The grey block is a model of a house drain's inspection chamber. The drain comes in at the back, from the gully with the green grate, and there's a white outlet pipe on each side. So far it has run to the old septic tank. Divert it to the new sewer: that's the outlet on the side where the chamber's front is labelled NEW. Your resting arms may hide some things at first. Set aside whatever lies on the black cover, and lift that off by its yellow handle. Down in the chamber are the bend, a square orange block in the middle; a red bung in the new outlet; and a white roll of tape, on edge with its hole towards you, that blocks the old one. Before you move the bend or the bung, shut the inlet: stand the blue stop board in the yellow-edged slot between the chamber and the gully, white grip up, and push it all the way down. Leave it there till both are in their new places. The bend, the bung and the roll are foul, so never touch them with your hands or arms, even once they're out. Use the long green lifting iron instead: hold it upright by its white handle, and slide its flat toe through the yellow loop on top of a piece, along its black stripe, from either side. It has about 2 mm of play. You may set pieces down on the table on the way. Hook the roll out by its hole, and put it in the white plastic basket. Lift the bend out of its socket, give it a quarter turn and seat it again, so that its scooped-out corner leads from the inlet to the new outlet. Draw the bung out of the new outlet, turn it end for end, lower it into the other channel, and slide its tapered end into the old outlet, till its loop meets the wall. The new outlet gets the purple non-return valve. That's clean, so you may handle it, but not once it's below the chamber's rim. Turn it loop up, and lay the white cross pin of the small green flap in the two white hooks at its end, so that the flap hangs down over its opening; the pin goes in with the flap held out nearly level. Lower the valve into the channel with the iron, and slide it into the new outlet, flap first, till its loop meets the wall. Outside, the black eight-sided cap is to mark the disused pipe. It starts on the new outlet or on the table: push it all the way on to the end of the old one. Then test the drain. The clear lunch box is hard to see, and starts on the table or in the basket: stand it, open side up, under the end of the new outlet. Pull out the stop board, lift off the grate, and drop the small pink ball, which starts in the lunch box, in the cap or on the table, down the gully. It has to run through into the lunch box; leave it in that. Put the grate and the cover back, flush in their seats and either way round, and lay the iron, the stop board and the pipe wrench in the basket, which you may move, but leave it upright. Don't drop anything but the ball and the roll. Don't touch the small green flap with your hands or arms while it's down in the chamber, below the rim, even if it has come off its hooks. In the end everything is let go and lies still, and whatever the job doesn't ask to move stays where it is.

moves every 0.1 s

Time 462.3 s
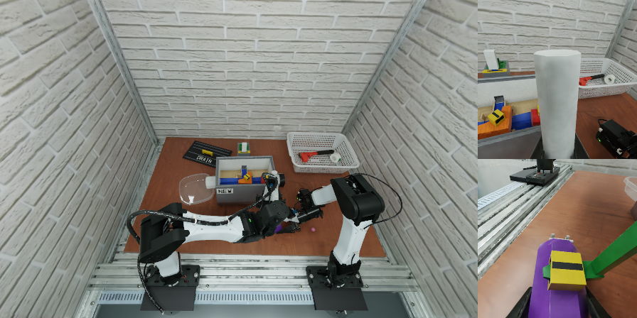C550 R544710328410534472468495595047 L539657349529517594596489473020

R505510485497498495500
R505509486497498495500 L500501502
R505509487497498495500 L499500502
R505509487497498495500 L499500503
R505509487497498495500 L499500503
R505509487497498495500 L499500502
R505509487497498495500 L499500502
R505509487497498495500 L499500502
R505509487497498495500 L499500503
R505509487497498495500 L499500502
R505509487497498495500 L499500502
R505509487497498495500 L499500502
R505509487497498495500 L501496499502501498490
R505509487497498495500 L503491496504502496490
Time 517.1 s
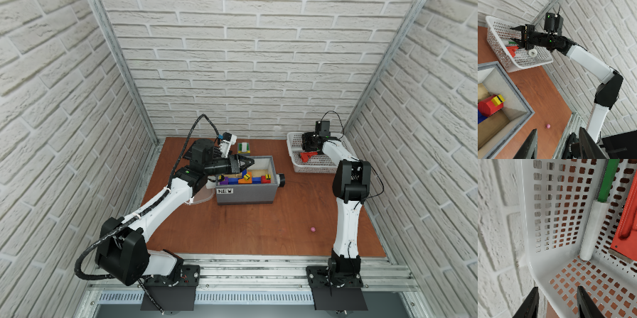C550 R594688444487566574512575435041 L514638361591523535540427445041

R512445501512498476512 L472512481511487526500
R506439500512497476507 L470512480511489526500
R502437498512497476500 L469513479510491525500
R495438496511497477500 L468513479510493525500
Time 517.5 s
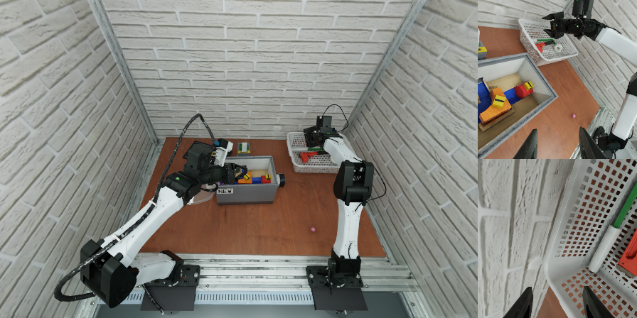C550 R596677445498561579531576443050 L507641354579540546561444444041

R493439494510497478500 L468512479509494524500
R491441493510497479500 L467512478509495524500
R491442493509497481500 L467510478508496524500
R488443491509497482500 L466510478508497523500
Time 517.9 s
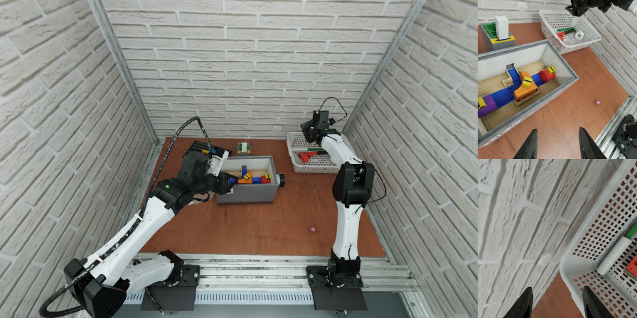C550 R592665444505555584548572450050 L498645347566553553574464444041

R485444491509497482500 L465510478507498523500
R481445488509497482500 L464511477507499523500
R478445487509496482500 L464511477506500523500
R477446486509496484500 L465512478505500522500
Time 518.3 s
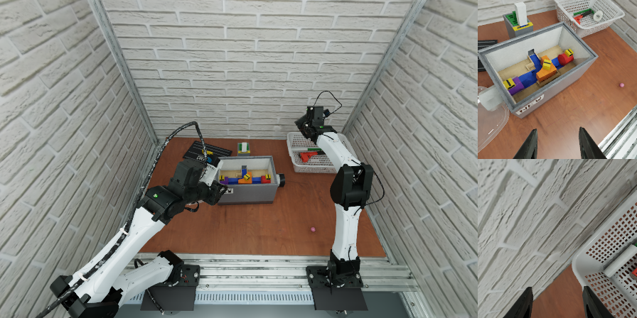C550 R584656443508549587563565458050 L488648340553563557580483443041

R478448486510497485500 L466513479505500521500
R476450486510497485500 L473513482503501517500
R474451486511497485500 L480514485501501513500
R471458485510496486500 L488512490499501509500
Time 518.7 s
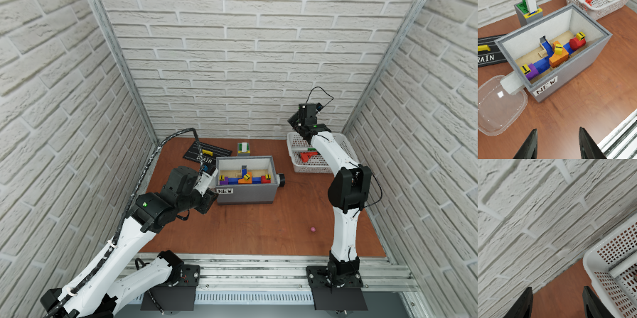C550 R574648440509544589575556465050 L481649335545568558581497442041

R471462485510496487500 L493510494499501506500
R471465483509497488500 L496508497500501503500
R472470482508497488500 L497506498
R470475480507497488500 L498506498
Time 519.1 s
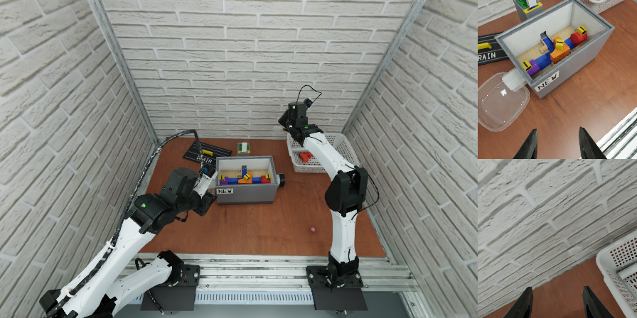C550 R562642437507538592584547474050 L480650334543569558581499441041

R468479479506496487500 L499506499
R458483473506494485500 L499505499
R448485468506492483500 L499502500
R441492462506491482500
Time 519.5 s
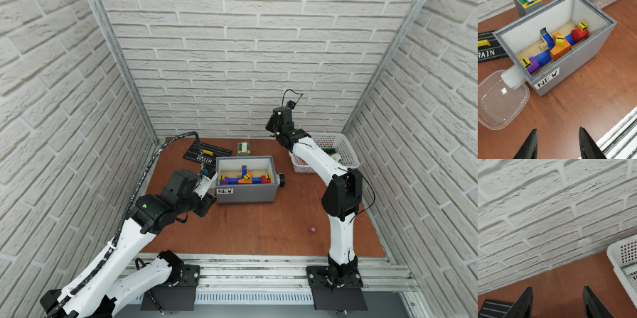C550 R545643429503536593593533484050 L480652334542570557580499441041

R440496460506491482500
R447502460506492483500
R455505462506493484500
R465504465506494487500
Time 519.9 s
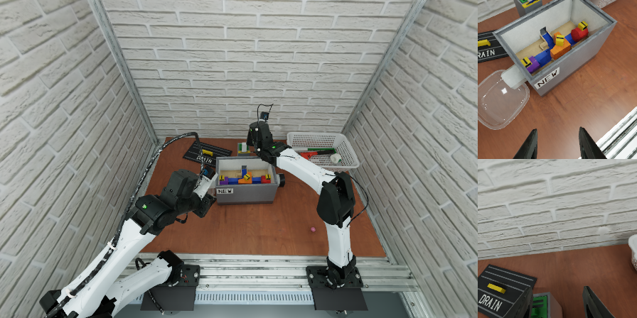C550 R523651416497536593599513499050 L480652334542570557580500441041

R472502468505495489500
R477505476505497491500
R479510483504498493500
R486506489503500496500
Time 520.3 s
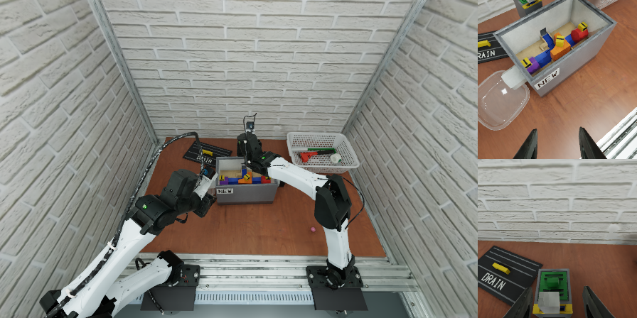C550 R512655409493535593600502506050 L480652334543570557580500441041

R491506492503501497500
R497508496501502498500
R500508499
R502510500
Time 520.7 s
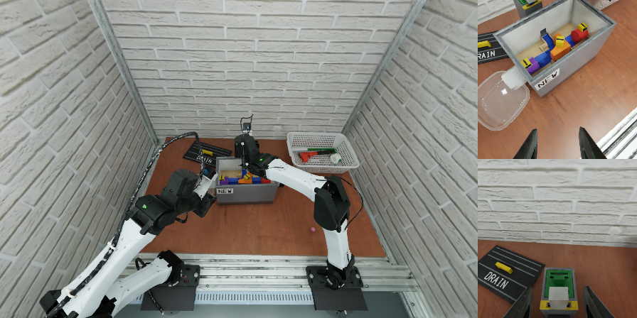C550 R511654407493533594600501507050 L480652334543570557580500441041

R502510500
R502509500
R502509500
R501508500
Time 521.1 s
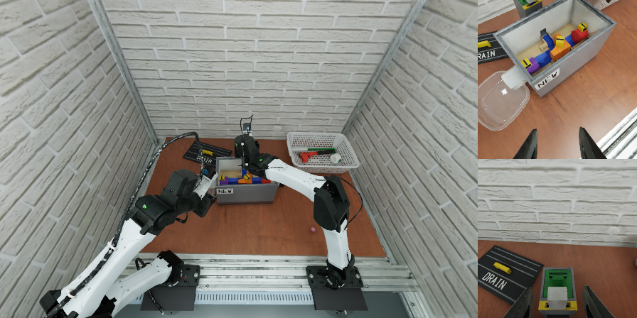C550 R511655408494533594600500506050 L480652334543570557580500441041

R501507499
R500505499
R500502499
hold
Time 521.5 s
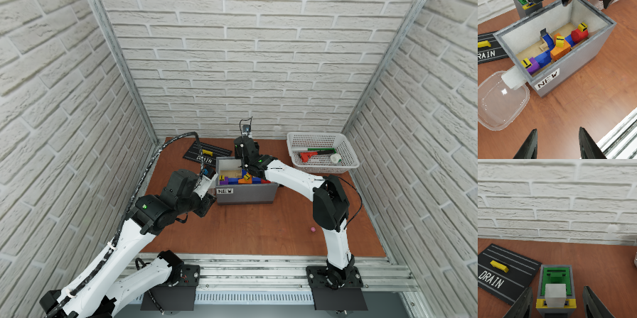C550 R511656407495534594600499505050 L480652334543570557580500441041

hold
hold
R498519505499500499500
R497538511497500498500
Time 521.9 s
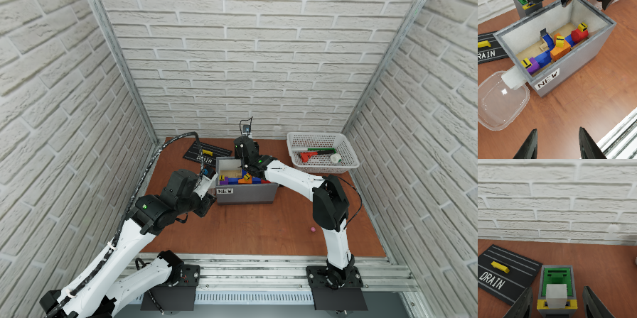C550 R511658408495533594600500505050 L480652334543570557580500441041

R498536513498500498500
R501524512499500500500
R501503508502500502500
R501488507504500505500
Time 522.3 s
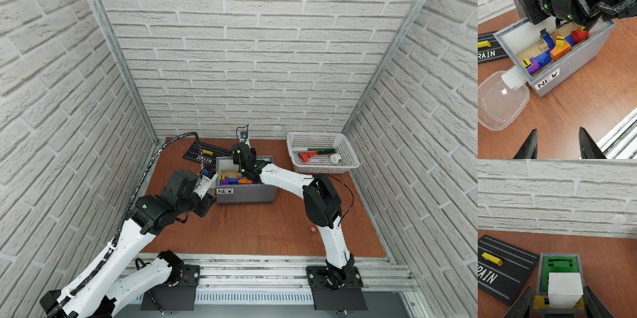C550 R510668410496536593600498505050 L480652334543570557580500441041

R501488506504500504500
R502492505502500502500
R503494504
R503496503
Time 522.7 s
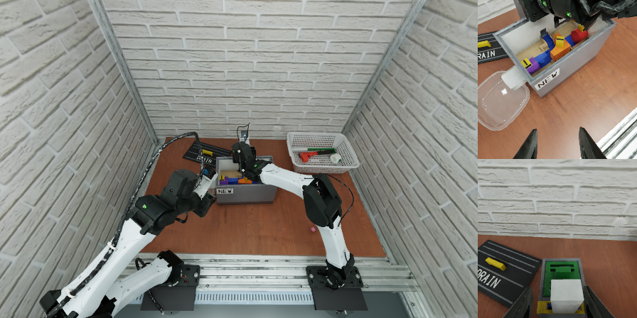C550 R509666410496534594600500505050 L480652334543570557580500441041

R503495503
R503495503
R502496502
R500496501
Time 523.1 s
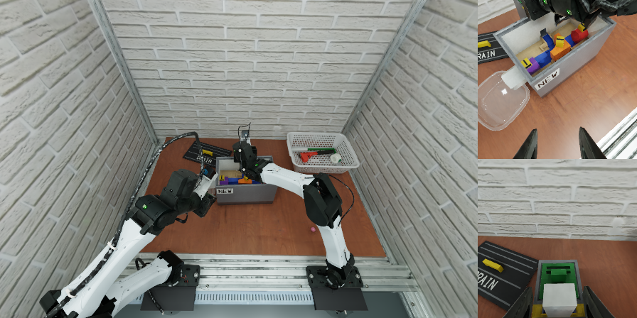C550 R510666411497534594600500504050 L480652334543570557580500441041

R499496500
R498496500
R498496500
R499496500
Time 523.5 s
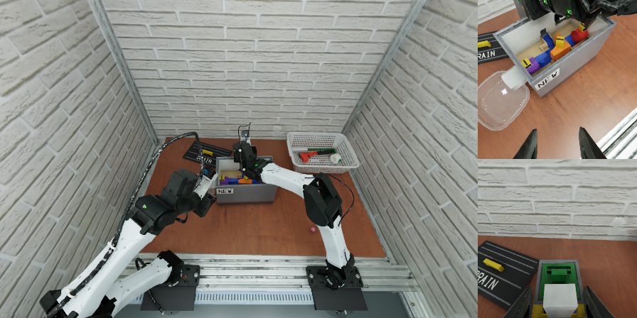C550 R510667411496534594600500504050 L480652334543570557580500441041

R499496500
R499496500
R499496500
R500496500
R499496500
R500496500
R500497500
hold
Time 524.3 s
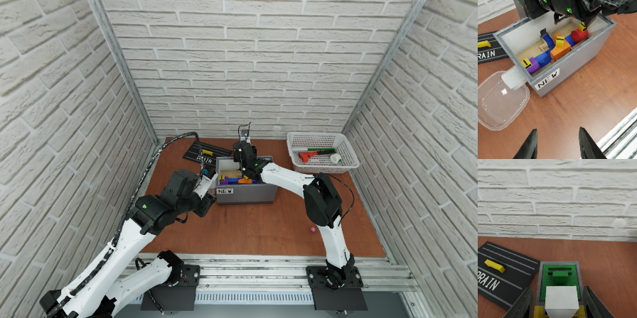C550 R510666411496533594600500505050 L480652334543570557580500441041

hold
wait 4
R500499499500500500468
R500499499500500500468
R500499499500500500483
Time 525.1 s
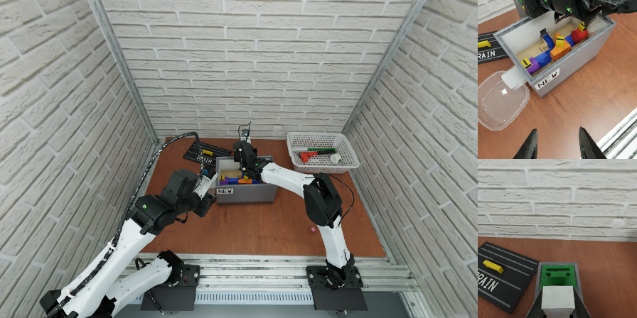C550 R510666411496533594600500504022 L480652334543570557580500441041

hold
hold
hold
R500499500500499501506
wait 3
R499497499
R500495499
R500493500
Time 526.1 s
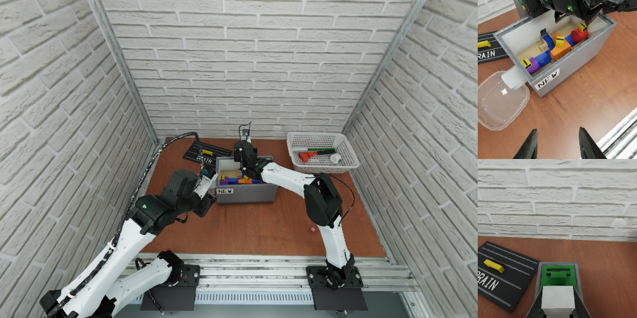C550 R510666412495534594600500505022 L480652334543570557580500441041

R501491500
R501489500
R501487500
R501486501
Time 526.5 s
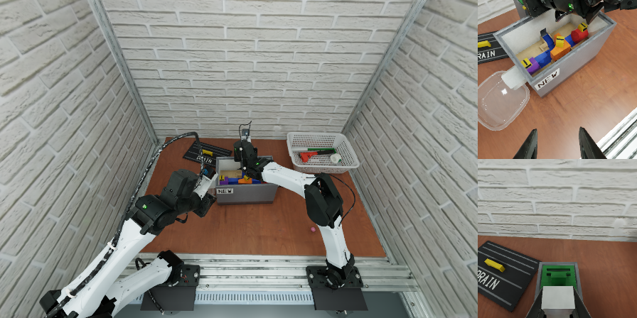C550 R510665411495534594600500505022 L480652334543570557580500441041

R501485501
R501487501
R501489501
R501489501
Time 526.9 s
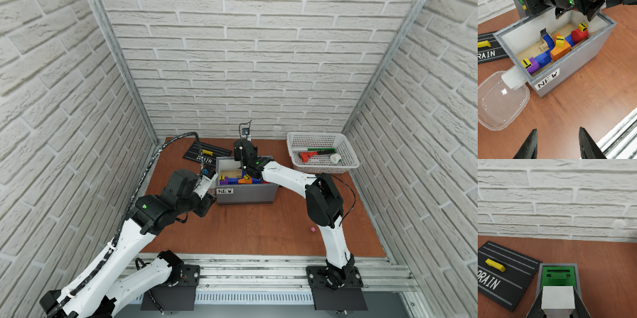C550 R510664411495535594600500506022 L480652334543570557580500441041

R501490501
R501490501
R501491501
R501493501
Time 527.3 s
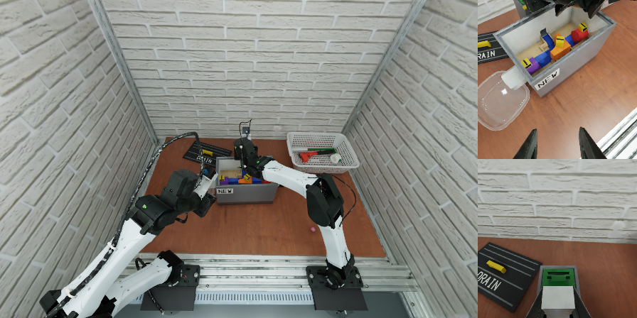C550 R510662411495534594600500506022 L480652334543570557580500441041

R501496501
hold
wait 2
R500496501
R500493501
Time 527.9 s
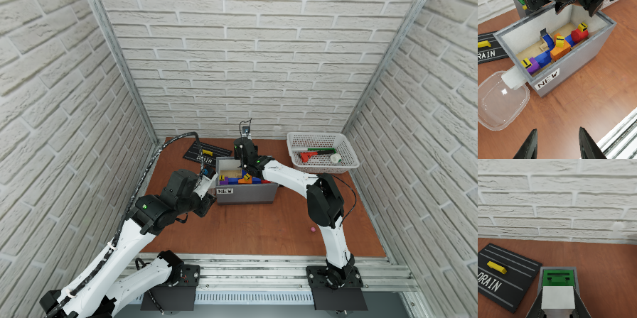C550 R510662411495534594600500506022 L480652334543570557580500441041

R500489501
R501488501
R501487500
R501487500
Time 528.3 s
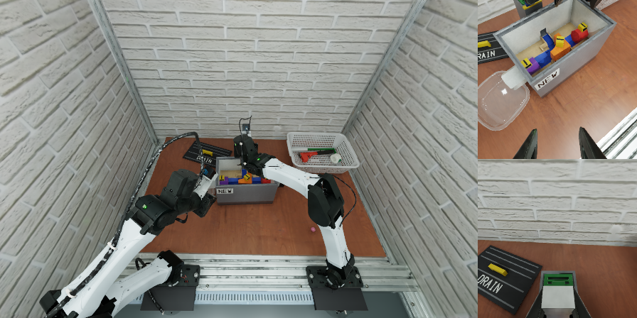C550 R510658412495534594600500505022 L480652334543570557580500441041

R500486500
R500486499
R500487499
R501488499
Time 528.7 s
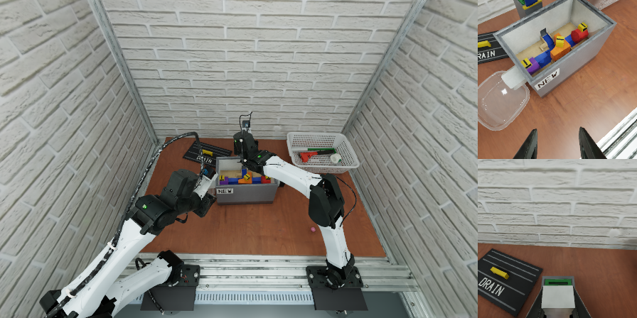C550 R510654412495533594600500505022 L480652334543570557580500441041

R501488499
R500488499
R500489499
R500490499
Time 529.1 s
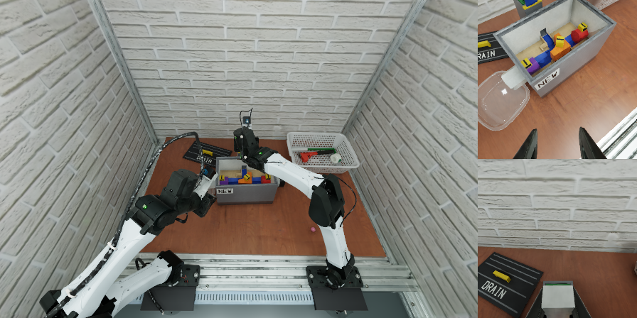C550 R510649412495532594600500505022 L480652334543570557580500441041

R500492499
R500493499
R500494499
R500495499
